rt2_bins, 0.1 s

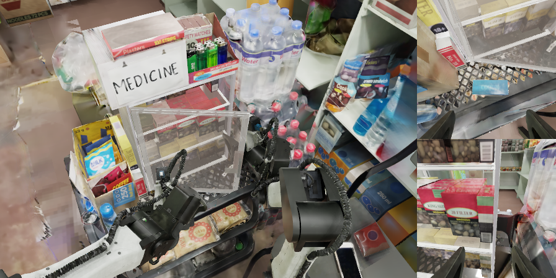R 414 -259 165, 96 27 -6, 27 -96 -1, 54. L 263 -26 131, 71 -12 -70, -18 -98 -2, 80. Camera -127 -4 855, 60 -20 -77, -30 -95 1

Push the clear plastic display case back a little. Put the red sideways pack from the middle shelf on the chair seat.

0 134 129 128 128 128 128 110 128 128 127 129 129 128 38
